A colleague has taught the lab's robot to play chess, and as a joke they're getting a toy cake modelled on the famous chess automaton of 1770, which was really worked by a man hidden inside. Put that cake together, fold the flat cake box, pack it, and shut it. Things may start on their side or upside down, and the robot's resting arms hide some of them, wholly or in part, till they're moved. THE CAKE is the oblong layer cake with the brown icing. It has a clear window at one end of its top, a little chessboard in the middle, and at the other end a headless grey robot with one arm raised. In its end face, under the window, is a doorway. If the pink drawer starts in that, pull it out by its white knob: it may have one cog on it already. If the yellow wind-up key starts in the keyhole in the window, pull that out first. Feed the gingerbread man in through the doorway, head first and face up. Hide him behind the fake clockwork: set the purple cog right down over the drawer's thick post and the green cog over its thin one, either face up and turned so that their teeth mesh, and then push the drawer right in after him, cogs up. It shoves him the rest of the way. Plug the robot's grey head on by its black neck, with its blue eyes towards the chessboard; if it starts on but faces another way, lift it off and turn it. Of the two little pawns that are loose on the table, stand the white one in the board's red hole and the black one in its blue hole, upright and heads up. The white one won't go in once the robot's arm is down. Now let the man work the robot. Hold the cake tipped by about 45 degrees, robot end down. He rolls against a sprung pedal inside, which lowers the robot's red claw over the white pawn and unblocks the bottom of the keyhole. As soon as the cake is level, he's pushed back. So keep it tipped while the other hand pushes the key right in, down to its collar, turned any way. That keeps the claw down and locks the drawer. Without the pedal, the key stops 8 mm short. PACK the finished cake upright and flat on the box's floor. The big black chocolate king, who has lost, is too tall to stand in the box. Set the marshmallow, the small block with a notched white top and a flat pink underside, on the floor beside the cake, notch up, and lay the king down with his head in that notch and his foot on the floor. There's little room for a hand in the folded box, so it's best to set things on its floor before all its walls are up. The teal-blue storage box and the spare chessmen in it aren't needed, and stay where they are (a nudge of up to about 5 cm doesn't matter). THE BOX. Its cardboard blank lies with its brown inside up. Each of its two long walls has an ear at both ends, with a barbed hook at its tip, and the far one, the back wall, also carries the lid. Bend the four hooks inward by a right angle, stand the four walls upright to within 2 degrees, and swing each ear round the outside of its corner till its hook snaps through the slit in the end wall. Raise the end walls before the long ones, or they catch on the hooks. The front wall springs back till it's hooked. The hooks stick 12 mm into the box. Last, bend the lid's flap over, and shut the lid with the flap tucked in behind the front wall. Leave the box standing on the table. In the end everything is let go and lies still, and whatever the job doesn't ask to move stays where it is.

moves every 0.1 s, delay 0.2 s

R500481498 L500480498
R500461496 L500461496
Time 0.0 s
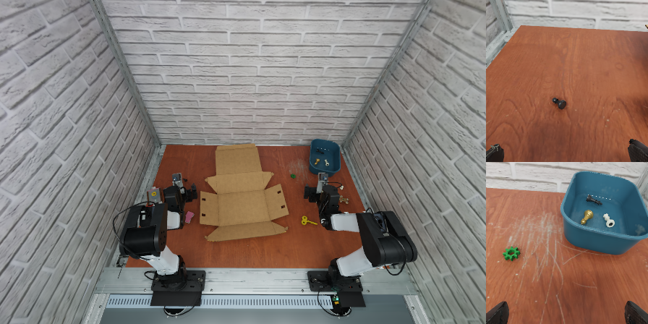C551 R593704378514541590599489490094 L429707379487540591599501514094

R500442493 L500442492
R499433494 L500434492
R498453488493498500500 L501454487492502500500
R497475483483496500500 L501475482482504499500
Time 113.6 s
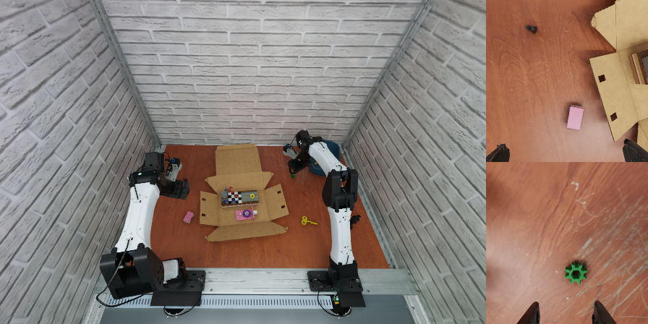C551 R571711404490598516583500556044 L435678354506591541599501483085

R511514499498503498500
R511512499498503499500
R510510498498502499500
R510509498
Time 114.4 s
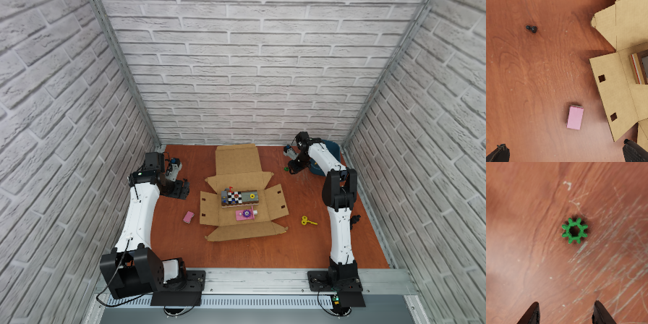C551 R571713405490598516584499555044 L435678354506591541599501483085

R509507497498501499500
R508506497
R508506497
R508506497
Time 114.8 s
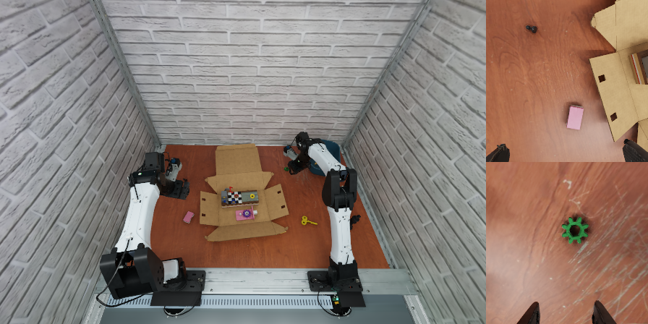C551 R571714405491598516584499554044 L435678354506591541599501483085

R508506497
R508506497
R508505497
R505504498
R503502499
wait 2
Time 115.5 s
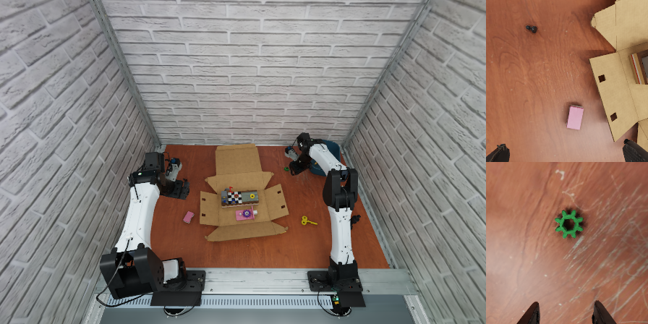C551 R573715404491598515585500553044 L435678354506591541599501483085

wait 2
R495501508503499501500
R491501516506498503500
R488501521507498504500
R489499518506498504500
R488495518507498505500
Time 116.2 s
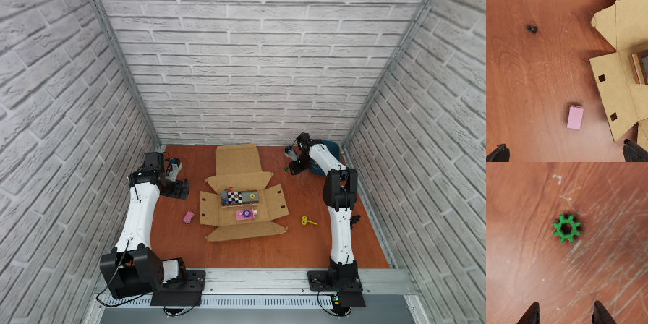C551 R573716406491598517585499553044 L435678354506591541599501483085

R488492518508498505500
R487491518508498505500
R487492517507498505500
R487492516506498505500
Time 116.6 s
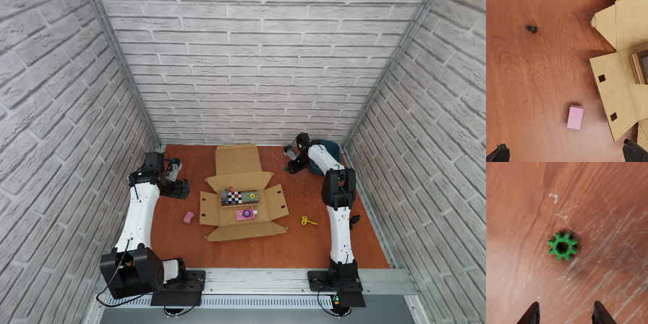C551 R572717409489597521585499553044 L435678354506591541599501483085

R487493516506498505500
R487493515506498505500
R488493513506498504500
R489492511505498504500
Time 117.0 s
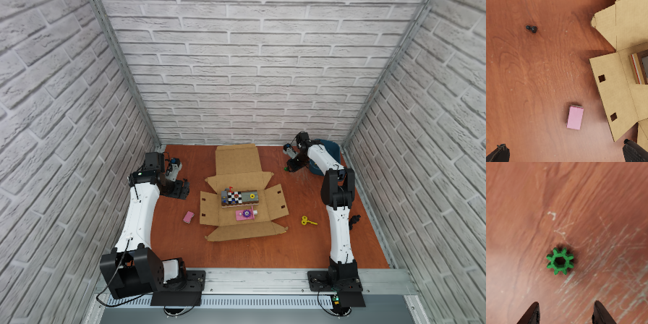C551 R571717412486596524584499554044 L435678354506591541599501483085

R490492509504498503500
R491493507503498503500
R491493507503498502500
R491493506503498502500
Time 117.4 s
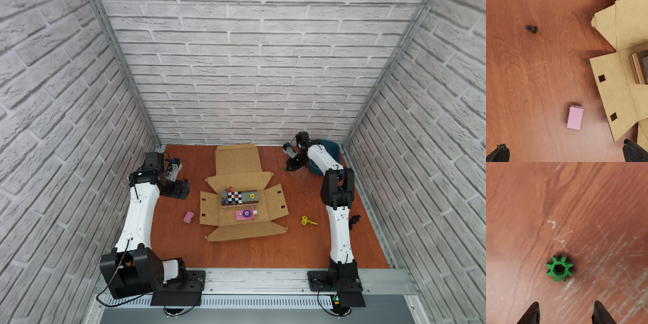C551 R570717414485595526584499554044 L435678354506591541599501483085

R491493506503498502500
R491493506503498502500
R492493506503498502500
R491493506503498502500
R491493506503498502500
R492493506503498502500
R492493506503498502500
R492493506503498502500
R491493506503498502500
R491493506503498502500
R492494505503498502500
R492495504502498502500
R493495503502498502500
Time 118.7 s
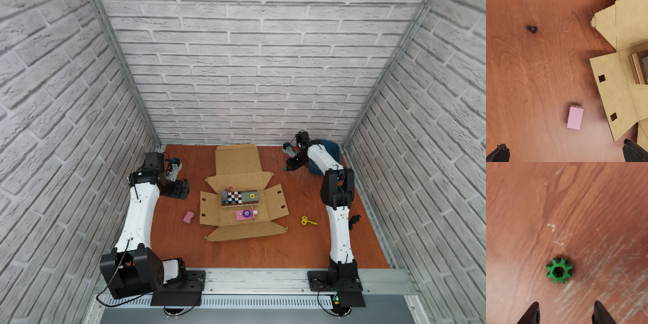C551 R570717414484595527584499554044 L435678354506591541599501483085

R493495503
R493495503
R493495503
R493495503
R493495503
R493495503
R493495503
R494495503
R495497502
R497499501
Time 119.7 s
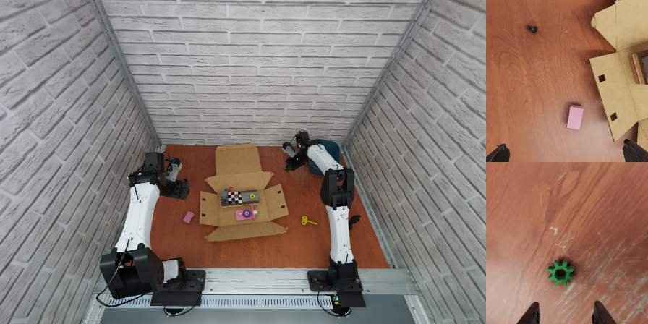C551 R569716415483595528584499555044 L435678354506591541599501483085

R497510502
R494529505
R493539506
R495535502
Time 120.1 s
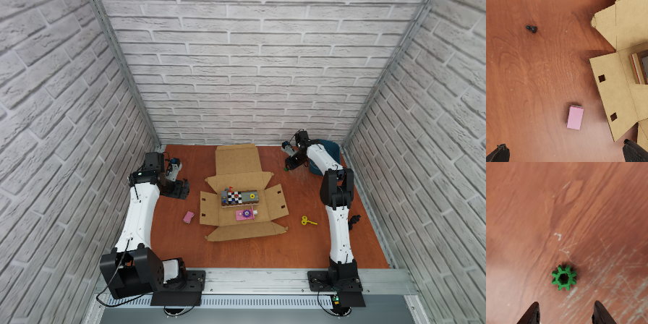C551 R567716416482594529583499556044 L435678354506591541599501483085

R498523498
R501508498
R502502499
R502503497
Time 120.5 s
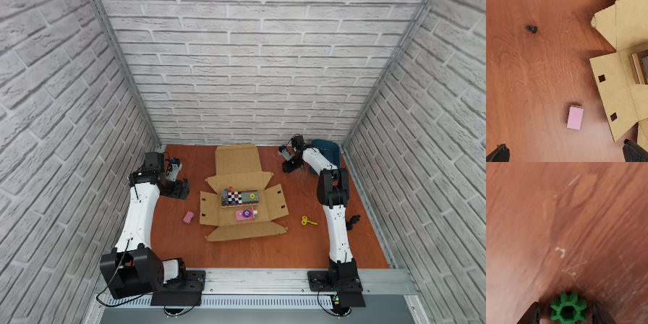C551 R565725417482594528582499557044 L435678354506591541599501483085

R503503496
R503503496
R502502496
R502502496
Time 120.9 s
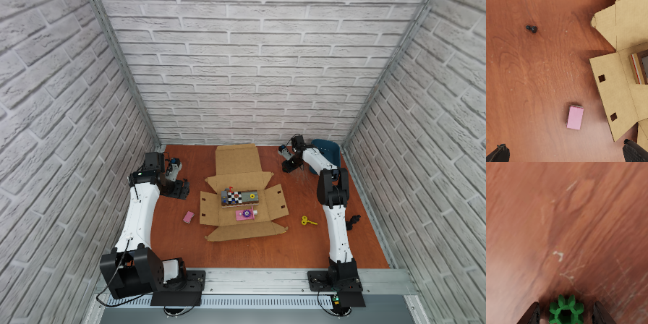C551 R565725418481594529582498557044 L435678354506591541599501483085

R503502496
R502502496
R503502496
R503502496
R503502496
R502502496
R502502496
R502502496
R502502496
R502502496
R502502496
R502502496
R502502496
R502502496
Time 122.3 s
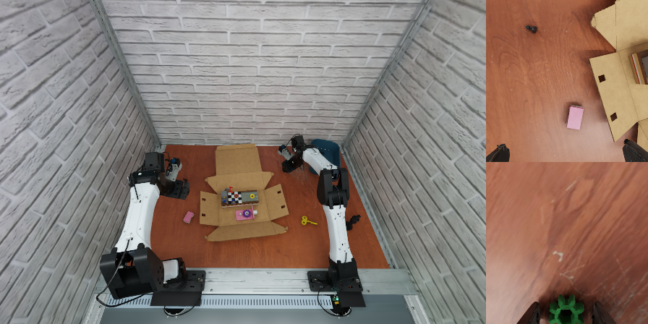C551 R565725418481594530583499556044 L435678354506591541599501483085

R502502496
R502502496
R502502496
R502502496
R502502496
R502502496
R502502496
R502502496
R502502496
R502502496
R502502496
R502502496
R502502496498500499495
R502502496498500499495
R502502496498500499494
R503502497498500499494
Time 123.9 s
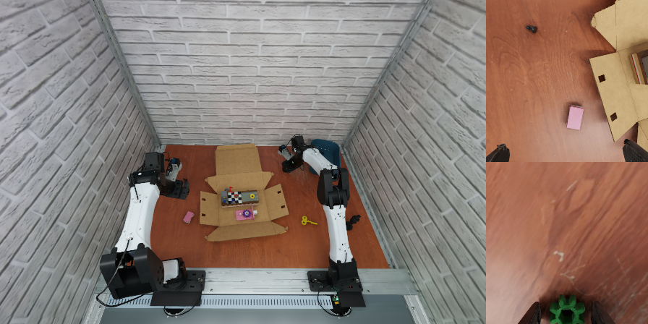C551 R565725418481594530583499556041 L435678354506591541599501483085

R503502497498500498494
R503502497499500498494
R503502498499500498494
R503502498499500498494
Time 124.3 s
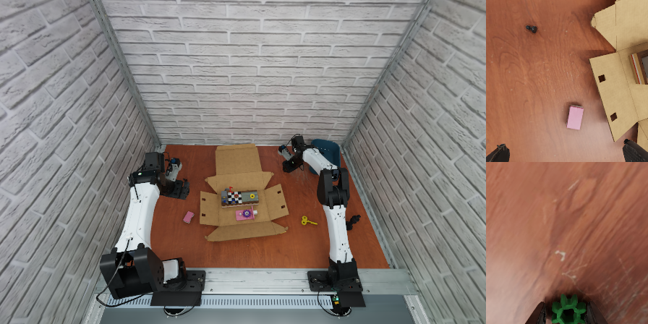C551 R565725418481594529583500556033 L435678354506591541599501483085

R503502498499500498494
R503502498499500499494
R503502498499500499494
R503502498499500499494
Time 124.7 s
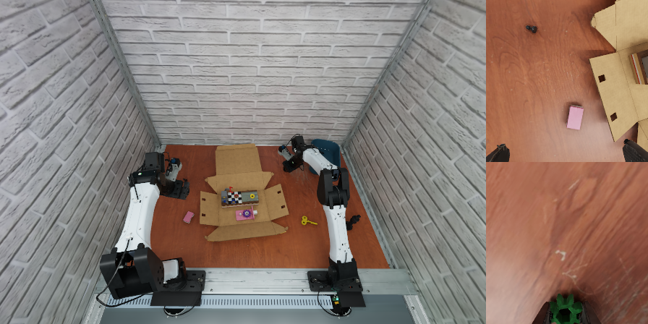C551 R565725417481594529583500556026 L435678354506591541599501483085

R503502498499500498495
R503502498499500498507
R503502498
R503502498
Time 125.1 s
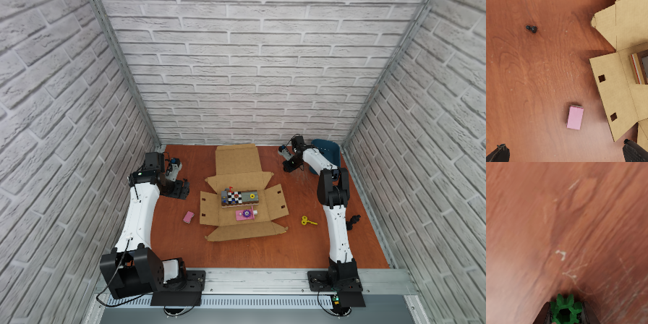C551 R565725417481594529583500556025 L435678354506591541599501483085

R503502498
R503502498
R502502498
R502502498
R503502498
R503502498
R502502498
R502502498
R503502498
R503502498
R503502498
R502493498
R502485498
R500475497
R497467496500499500500
R487455492502494501500
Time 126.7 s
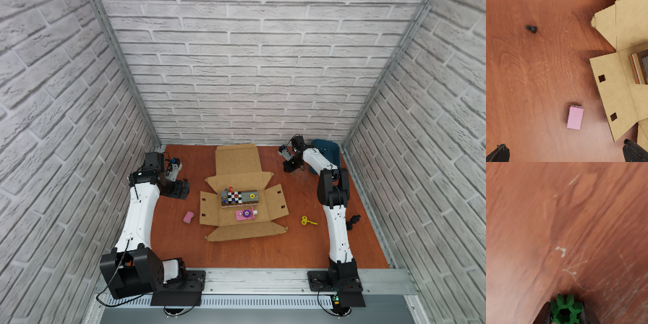C551 R566725416482595527583500556025 L435678354506591541599501483085

R477444487505490502500
R468440482507486502500
R463440479508483503500
R463448477507483504500
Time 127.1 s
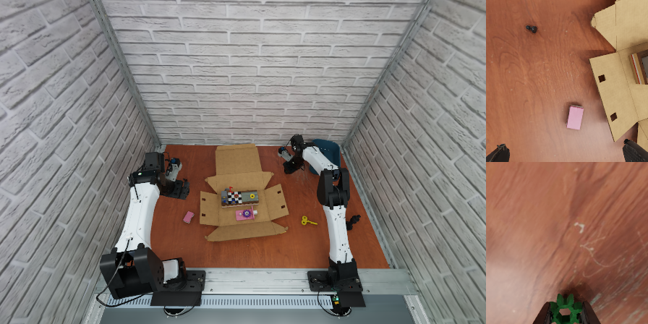C551 R564721410483596520581501559025 L435678354506591541599501483085

R464460475506483504500
R465467473505483504500
R464468473505482504500
R462466475506482505500
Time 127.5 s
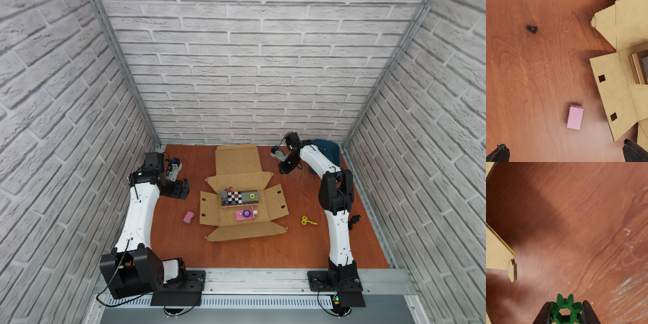C551 R554710401480596519571500571025 L435678354506591541599501483085

R461466474506482505500
R462467473506482505500
R462470472506482506500
R462473472505482506500
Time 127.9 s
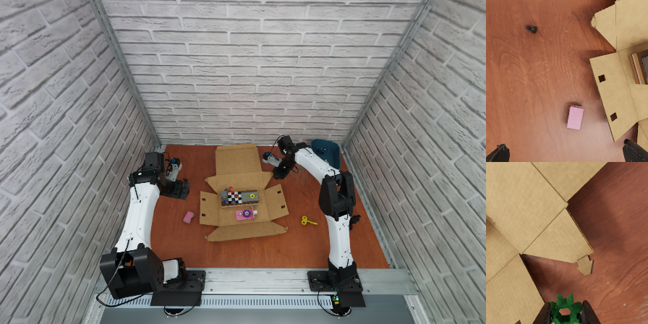C551 R544707391478596515558500582025 L435678354506591541599501483085

R462474472505482506500
R460475473505482506500
R461477471505482506500
R461478470505482507500
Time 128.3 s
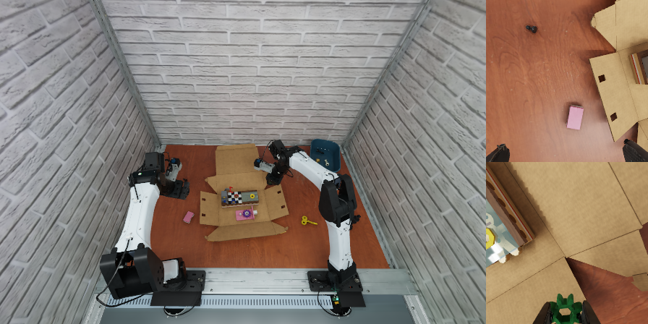C551 R534704381475596511543501590025 L435678354506591541599501483085

R461480470505482507500
R460481472505482507500
R459482473505482508500
R459485473505482508500
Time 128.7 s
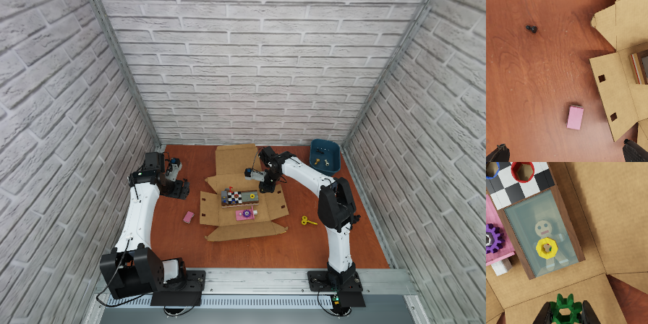C551 R524704369474596505526502596025 L435678354506591541599501483085

R460488473505483508500
R460488474505483508500
R461492475505484509500
R463494478504485509500
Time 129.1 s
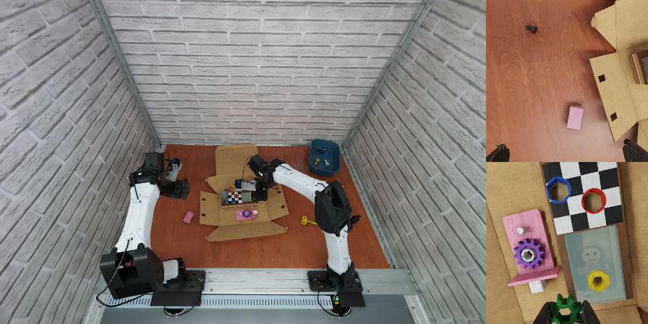C551 R514707358473596500509502600025 L435678354506591541599501483085

R470494485504488509500
R473495490504490509500
R476499493503492508500
R478500494502493507500
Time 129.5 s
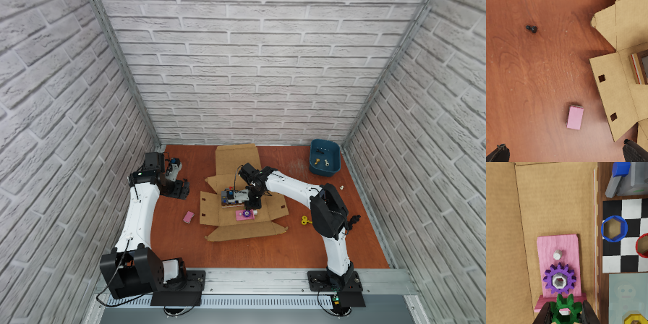C551 R506709350472596497496501600025 L435678354506591541599501483085

R480497497502494507500
R483501499502495507500
R486505499501496506500
R487506499500497505500
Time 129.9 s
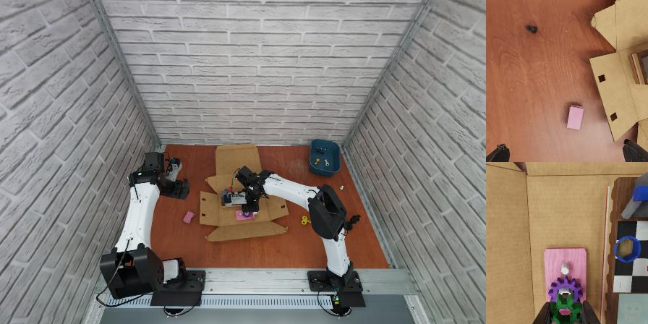C551 R503711348471596498491499600025 L435678354506591541599501483085

R485505500501497506500
R485505500501497506500
R486507500500497505500
R486505500500497505500
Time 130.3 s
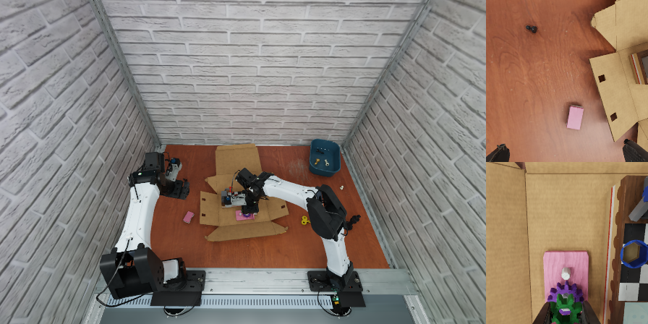C551 R503713348470595498490499599025 L435678354506591541599501483085

R486502501500498505500
R487499500500498505500
R487498500500498505500
R488498500500498505500
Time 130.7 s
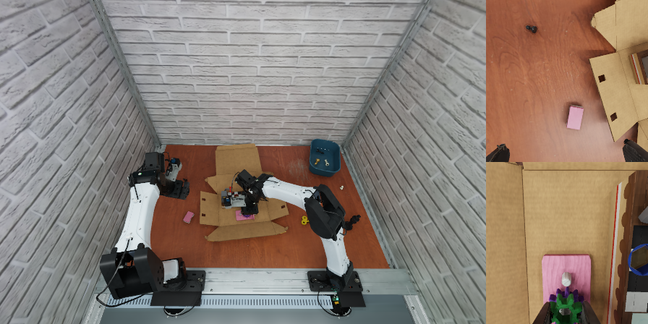C551 R503716348470595498490499599025 L435678354506591541599501483085

R488498500500498505500
R488498499500498505500
R488498499500498505500
R488497499500498505500
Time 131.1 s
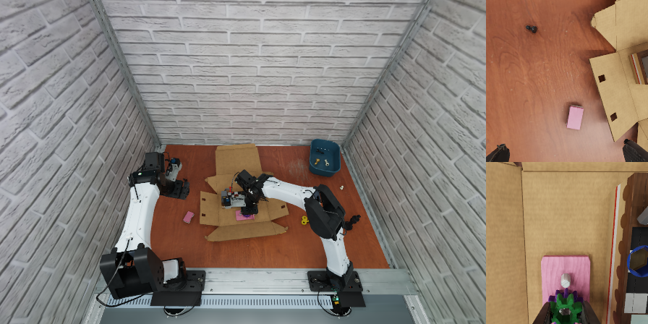C551 R503716348470595498490499599025 L435678354506591541599501483085

R488496500500498505500
R488496500500498505500
R488496500500498505500
R488496500500498505500
R488496500500498505500
R488496500500498505500
R490496500500498504500
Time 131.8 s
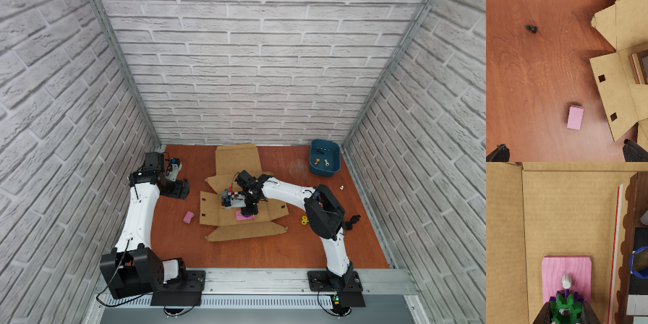C551 R502716348470595498489499599025 L435678354506591541599501483085

R492497501500498503500
R494497502
R495497503
R495496503
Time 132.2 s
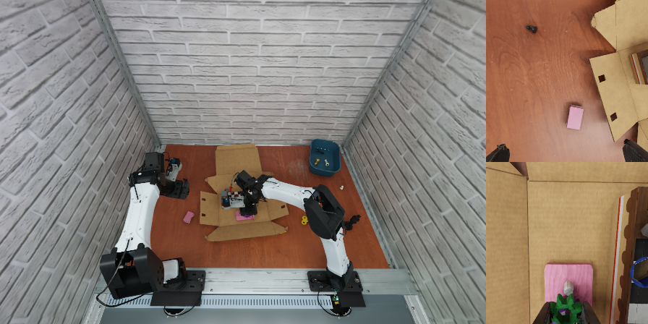C551 R501716347468595497488499599025 L435678354506591541599501483085

R496495504
R496495504
R496495504
R496495504
R496495504
R496496503
R498498502
hold
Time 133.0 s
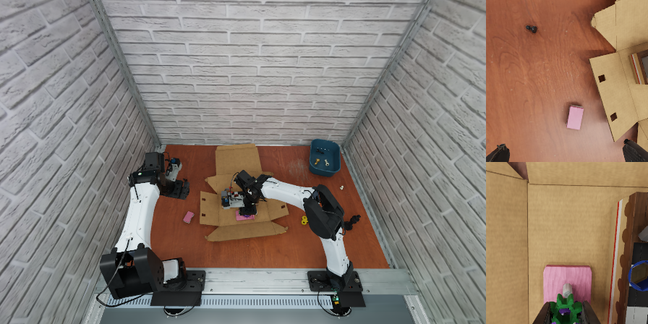C551 R500715347467594497487499599025 L435678354506591541599501483085

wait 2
R500503500499501501500
R500507500498502503500
R501509500497502504500
R503510500497502503500
R504508499497502501500
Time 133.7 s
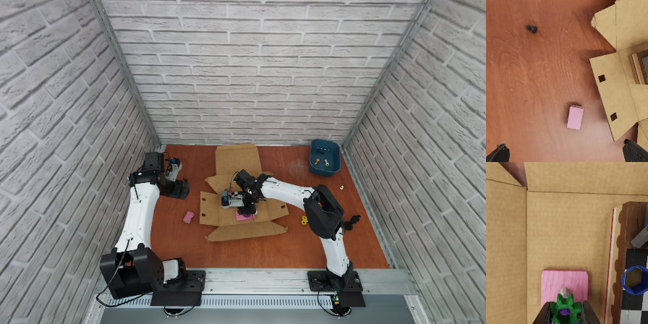C551 R499715348464593497487498599025 L435678354506591541599501483085

R504506501
R505505501
R506505501
R506505501
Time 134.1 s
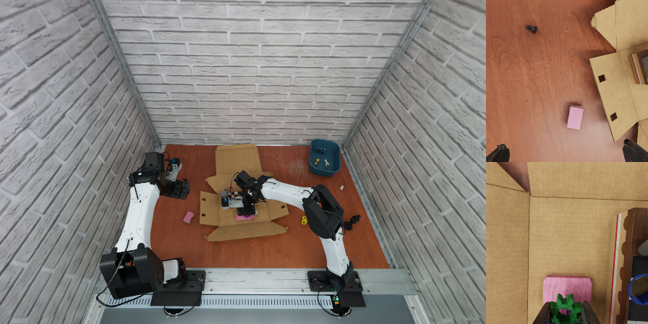C551 R498716347462592496486499599025 L435678354506591541599501483085

R506504501
R506504501
R506505501
R506505501
R506505501
R506504501
R506505501
R506505500
R505505499
R505504499
R505504499
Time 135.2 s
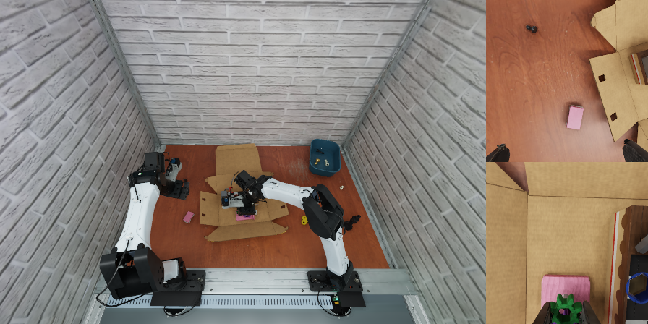C551 R498716347462592496487499599025 L435678354506591541599501483085

R505504499
R505504499
R505504499
R505504499
R504503500
R502501500
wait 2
